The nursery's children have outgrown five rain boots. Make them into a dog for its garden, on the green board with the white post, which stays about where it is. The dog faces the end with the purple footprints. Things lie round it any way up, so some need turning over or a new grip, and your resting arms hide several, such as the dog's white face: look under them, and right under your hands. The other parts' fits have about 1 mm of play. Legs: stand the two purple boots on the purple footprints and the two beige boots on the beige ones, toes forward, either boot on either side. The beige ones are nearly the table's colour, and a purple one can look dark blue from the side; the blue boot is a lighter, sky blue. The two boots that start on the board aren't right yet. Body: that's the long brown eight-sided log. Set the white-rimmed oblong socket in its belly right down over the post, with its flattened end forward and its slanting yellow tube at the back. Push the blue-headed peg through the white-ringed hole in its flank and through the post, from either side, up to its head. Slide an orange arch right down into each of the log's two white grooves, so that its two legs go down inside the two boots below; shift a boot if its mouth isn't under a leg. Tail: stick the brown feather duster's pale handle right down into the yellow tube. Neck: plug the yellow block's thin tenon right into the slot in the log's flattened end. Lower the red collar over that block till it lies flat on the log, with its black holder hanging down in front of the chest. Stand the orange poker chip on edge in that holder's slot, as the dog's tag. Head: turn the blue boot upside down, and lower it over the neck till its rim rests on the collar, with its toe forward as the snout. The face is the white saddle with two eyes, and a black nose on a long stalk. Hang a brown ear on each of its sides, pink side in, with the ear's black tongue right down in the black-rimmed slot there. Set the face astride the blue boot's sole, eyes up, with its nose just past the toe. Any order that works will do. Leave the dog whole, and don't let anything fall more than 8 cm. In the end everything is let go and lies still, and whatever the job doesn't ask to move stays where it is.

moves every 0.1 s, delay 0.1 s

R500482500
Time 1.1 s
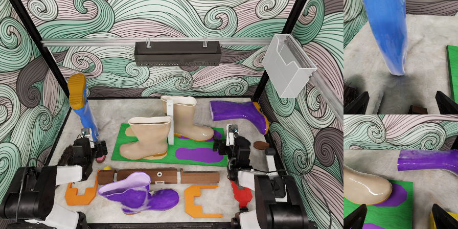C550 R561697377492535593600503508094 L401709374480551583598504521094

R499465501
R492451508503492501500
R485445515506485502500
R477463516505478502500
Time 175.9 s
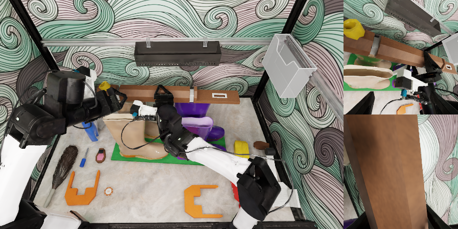C550 R487634384481496598515401499067 L456614354539553576584446494078

hold
R500501500
R500502500
R500503500
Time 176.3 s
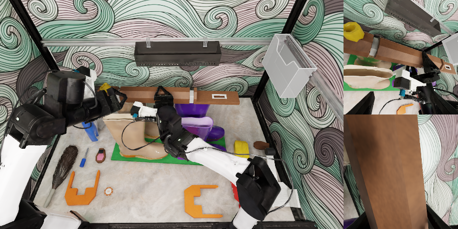C550 R487635384481497598514401499067 L456614354539553576584446494078

R500504500
R500504500
R500504500
R500504500
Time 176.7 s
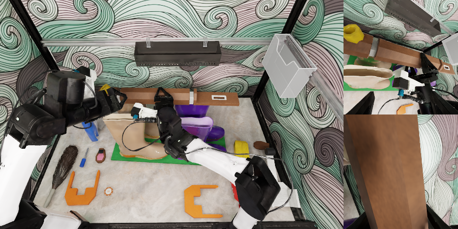C550 R487637384482497598514401499067 L456614354539553576584446494078

R499505500
R500504500
R500503500
R500503500
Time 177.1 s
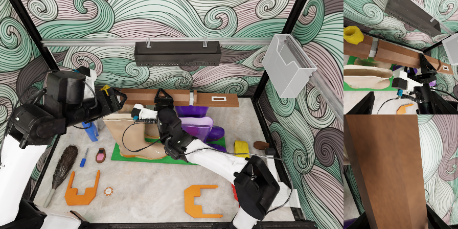C550 R487638384482496598514401499067 L456614354539553576584446494078

hold
hold
hold
hold
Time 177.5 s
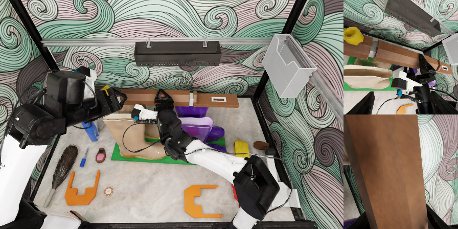C550 R487639384482496598514401499067 L456614354539553576584446494078

hold
hold
hold
hold
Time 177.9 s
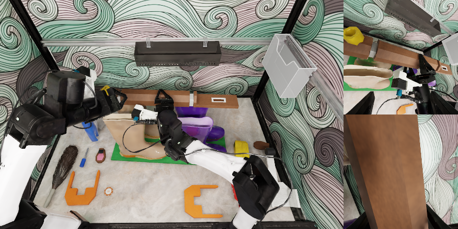C550 R487639384482495598515401498067 L456614354539553576584446494078

hold
R500500501500500499514
hold
R500499501499500499505
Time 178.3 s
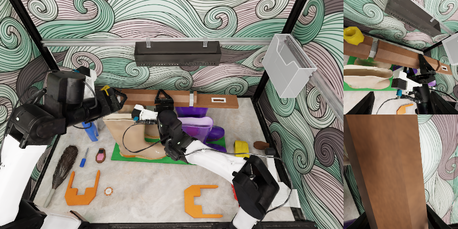C550 R487639384482495598515401498073 L456614354539553576584446494078

R499500500499500499493
R498501500499500498495
R497501500499500497500
R495502500499500495500
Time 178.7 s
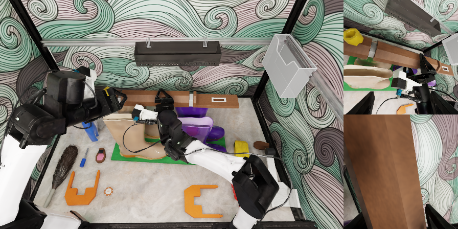C550 R487639385482495598515401498074 L456614354539553576584446494078

R494504501498500493500
R493505501498500493500
R492506501498499492500
R492507501497499492500
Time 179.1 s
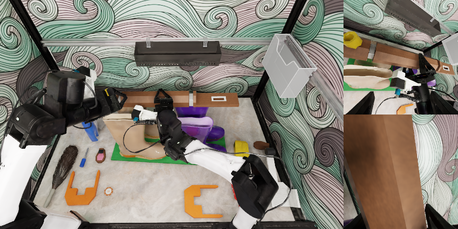C550 R487639385482495598511401497073 L456614354539553576584446494078

R492509502497499491500
R491511502497499490500
R490512501496499490500
R491512501496499491500
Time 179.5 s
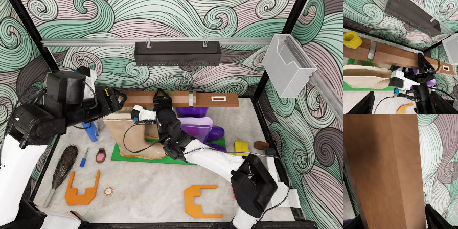C550 R486639385482495598507400497073 L456614354539553576584446494078

R491513500496499493500
R492513500496499494500
R492513499496499494500
R492513499495499494500
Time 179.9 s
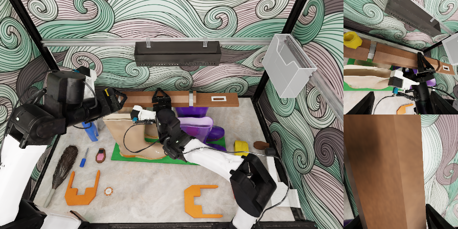C550 R486639386482495598505400496073 L456614354539553576584446494078

R492513499495499494500
R493513499496499495500
R495512499496499495500
R498511500496500496500
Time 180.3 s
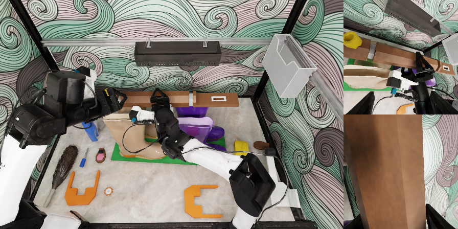C550 R484640385481497598503400497073 L456614354539553576584446494078

R500509501497500497500
R501506501
R501503501
R501502501
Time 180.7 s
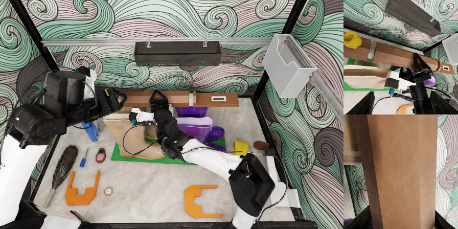C550 R484642385480500598500400500073 L456614354539553576584446494078

R501502500
R501502500
R501502500
R501502500
R501502500
R500502500
R500502500
R500502500
R501500500
R501498500
R500496500499500500494
R500495500499500500494
R500496500499500499492
R500498500499500499495
hold
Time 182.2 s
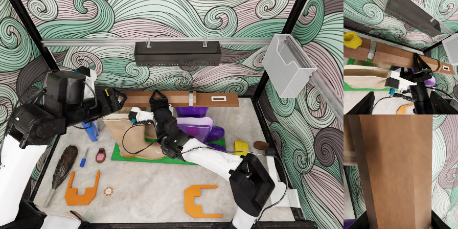C550 R484641385481499598501400499065 L456614354539553576584446494078

hold
hold
hold
R501499499499500500495
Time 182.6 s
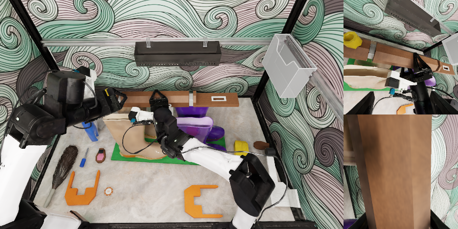C550 R484640386481500598500400500064 L456614354539553576584446494078

R501499499500500500495
hold
R501500499500500500506
hold
R501500499500500500490
hold
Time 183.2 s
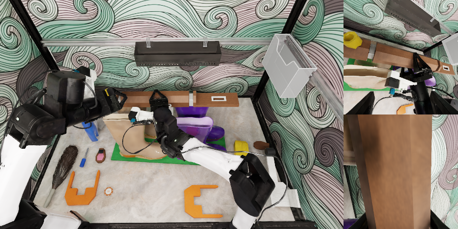C550 R484640386481500598500400500064 L456614354539553576584446494078

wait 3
R500501499
R501502500499500500490
R501503500
R500504500500500499490
R500505499499500499490
R500507500498500499490
R501507500
R501508500499500500490
R500509499
R500510499500500499490
R500511500
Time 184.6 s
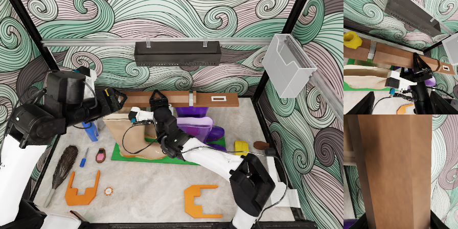C550 R484640385480500598500400500064 L456614354539553576584446494078

R501512500498500499490
R501512500
R501512500
R500512500
R500512500
R500512500
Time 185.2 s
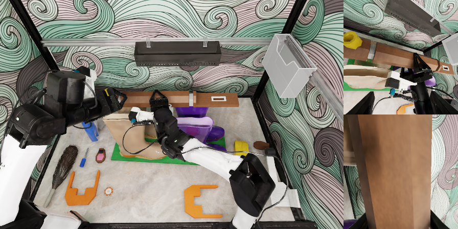C550 R484640385480499598501400499064 L456614354539553576584446494078

R501512501
R501512501497501499490
R501512501497501498490
R500512500497501498490
R500512501497501498490
R500512501497501498490
R500512501497500498490
R500512501497500498490
R500508501497500501490
R500505501497501503490
R501501501496500505490
R501497501496500507490
R500497501496500506490
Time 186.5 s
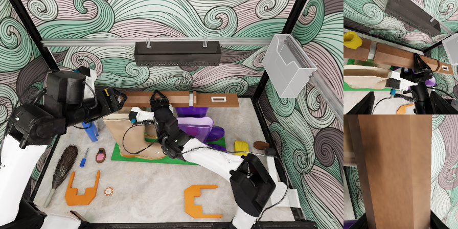C550 R484640385479499598502400500063 L456614354539553576584446494078

R500497501497501504490
R500496501499501504490
R500496501499501504490
R501495501500501504490
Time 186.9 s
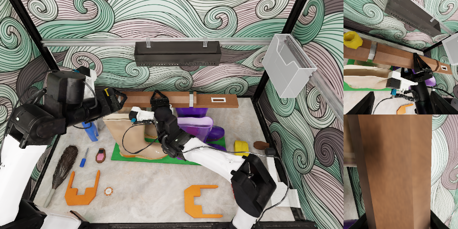C550 R484641385479502598504400503063 L456614354539553576584446494078

R500495501500501503490
R500494501500501503490
R500493501501501503490
R500493501502501502490
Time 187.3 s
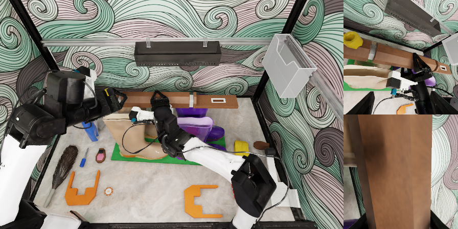C550 R484642385479504598505400505063 L456614354539553576584446494078

R500492501502501502490
R500492501502501502490
R500493501502501502490
R500493500502501502490
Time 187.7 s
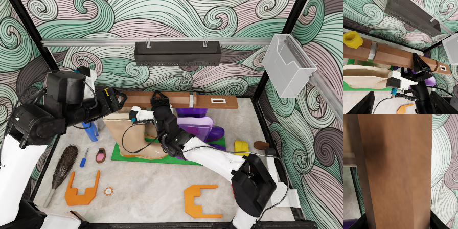C550 R484642386479504598505400505063 L456614354539553576584446494078

R500493500503501502490
R500496501502501502490
R500498501
R500498500503500502490
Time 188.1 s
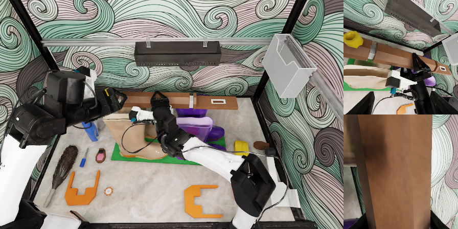C550 R484643386480505598505400506063 L456614354539553576584446494078

R500498500503500502490
R500499500503500502490
R500501500503499502490
R500502500503499502490
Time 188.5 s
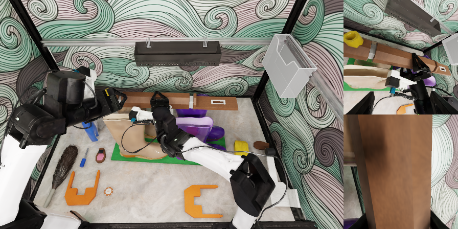C550 R484643386481505598505400506063 L456614354539553576584446494078

R499503500503499502490
R499504500503499501490
R499505500
R499504500
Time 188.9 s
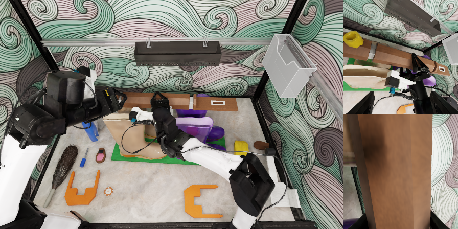C550 R484644386481504598506400505063 L456614354539553576584446494078

R499502500
hold
hold
hold
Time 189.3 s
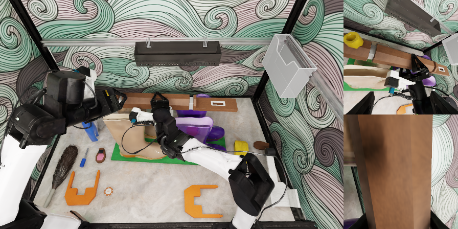C550 R484644386481504598505400505063 L456614354539553576584446494078

hold
R499497500
R499495500
R499494500
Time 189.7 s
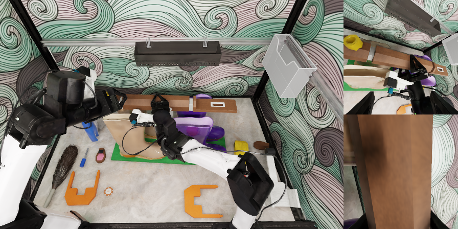C550 R484646386481504598505400505063 L456614354539553576584446494078

R499493500
R500493500
R499493500
R499493499
R499495500
R500497500
R500499500
R499502500
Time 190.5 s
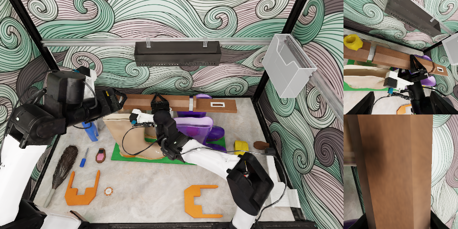C550 R484646386481503598506400504063 L456614354539553576584446494078

R499505500
R499507500
R499507500
R499507501
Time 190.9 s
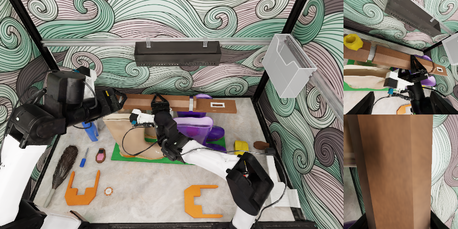C550 R484645386481501598507400502063 L456614354539553576584446494078

R499507501
R499507501
R499507501
R499507501
R499507500
R499506500
R499506500
R499504500
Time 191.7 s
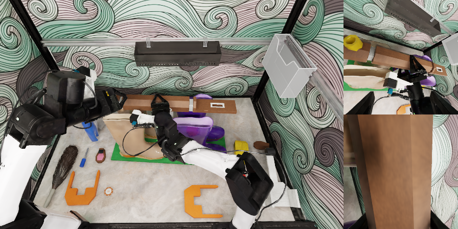C550 R484646386481501598506400502063 L456614354539553576584446494078

R499504500
R499503500
R499503500
R499503500
R499503500
R499503500
R499503500
R499503500
R499503500
R499502500499500500514
R500500500
hold
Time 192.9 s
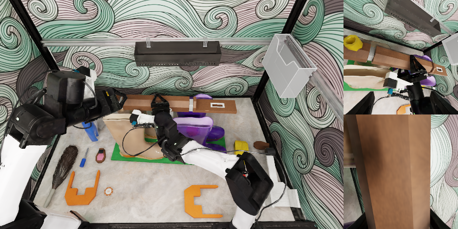C550 R484646386480501598508400502070 L456614354539553576584446494078

R503500501499502498495
R503500501499503497494
R504500501499503497500
R504500501499503497500
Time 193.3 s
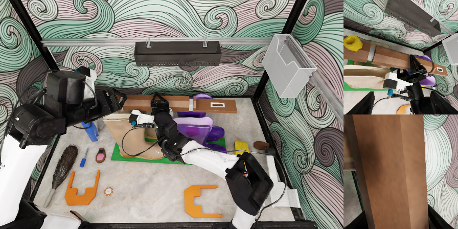C550 R483646385478501598509400503071 L456614354539553576584446494078

R505500502499503497500
R504500501500503497500
R504499501500503497500
R503499501500502498500
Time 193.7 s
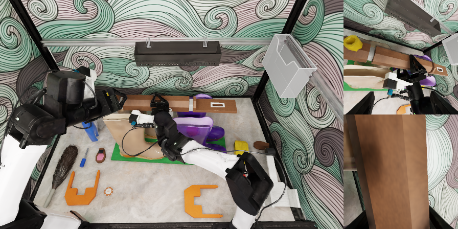C550 R483647385478502598508400504071 L456614354539553576584446494078

R503499501
R502499500
hold
hold
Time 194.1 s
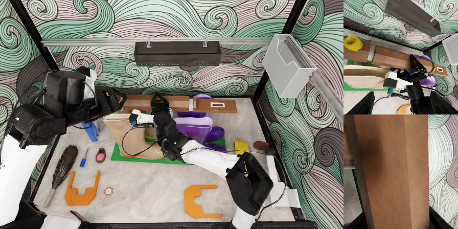C550 R484646386480502598507400504071 L456614354539553576584446494078

hold
hold
R500500499500500500509
R501500498500500500509
R502500493500500500507
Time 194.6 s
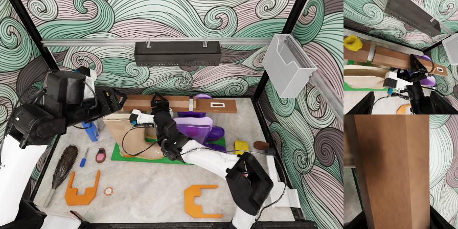C550 R484646386480502598507400504076 L456614354539553576584446494078

R503500489
R505500481
R506499472
R506496469
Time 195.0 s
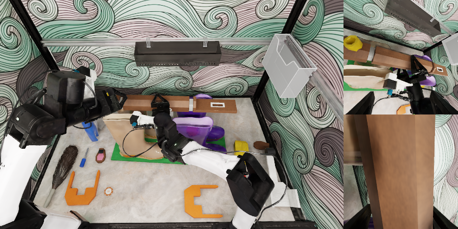C550 R484648384481503598505400504080 L456614354539553576584446494078

R507494472
R507496478
R507499482
R506500484
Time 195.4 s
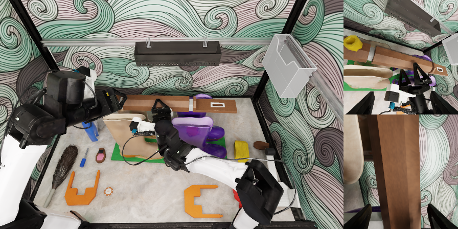C550 R485646376480503598506400504080 L456614354539553576584446494078

R505499485
R505497486
R505497486
R505498486
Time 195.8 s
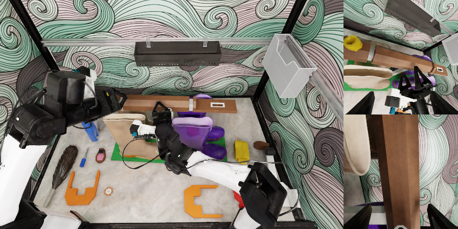C550 R486647373481503598506400504080 L456614354539553576584446494078

R504499488
R503499491
R503500494
R503500494
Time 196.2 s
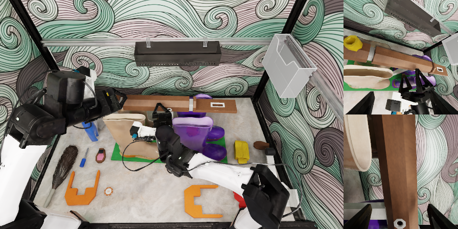C550 R486646371481502598506400504080 L456614354539553576584446494078

R503500494
R502499495
R501497497
R500498499
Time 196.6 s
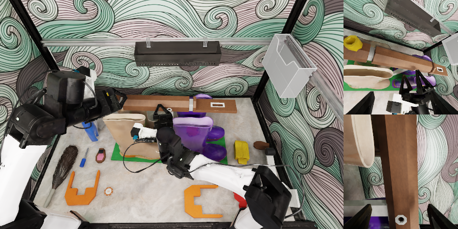C550 R487647370481503598505400504080 L456614354539553576584446494078

hold
hold
hold
R503508488500499499500 L492513501498500503500
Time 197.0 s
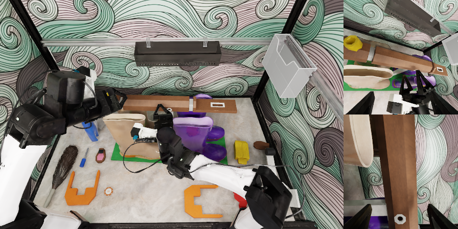C550 R487646370481502598506400503080 L456614354539553576584446494078

R507516476500498497500 L483525502495500506500
R507515477499499497500 L483525502495500506500
R511513478500499496500 L481525501496501506492
R515513479501499496500 L480528498496503506492
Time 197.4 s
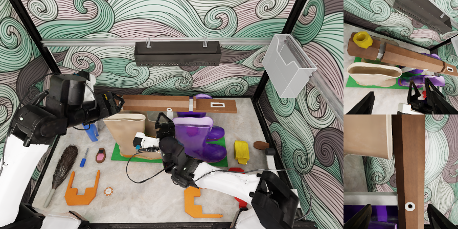C550 R489651363478504597503400505080 L451621355535558573587450498077

R519520474501499494500 L476533498495503507500
R521518479501500493500 L476533499496503507495
R523514486502501494500 L478532500497504507495
R525512491502501494500 L479533500497504507500
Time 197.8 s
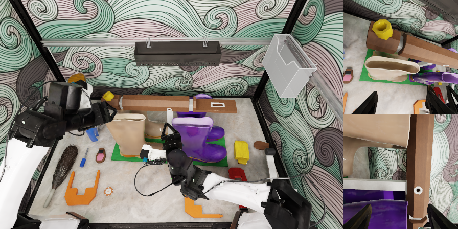C550 R495658355477505597498400504080 L443633355530567568590457502068

R517507496501501495500 L478532500497504507500
R508502500501501497500 L478532500498504506500
R501499503 L478532500498504506500
R501501503 L478532500498504506492
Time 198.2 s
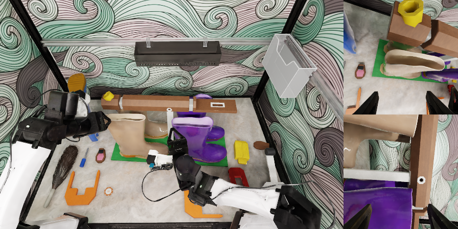C550 R500659352477504597495400503080 L434645354525573563593464505067

R501502503 L478531500498504506492
R501502503 L478532500498504506500
R501502503 L478533500498504506495
R501502503 L478532500498504506495
